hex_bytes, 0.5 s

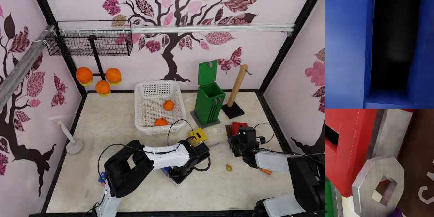R 352 821 494, 5 68 73, 23 70 -68, 24. L 66 846 324, -8 99 6, 74 2 67, 31. Camera 873, 0 76 65, 100 1 0

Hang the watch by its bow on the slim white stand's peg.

800800800800800800FFF7CB7E57B98117EB802B6B
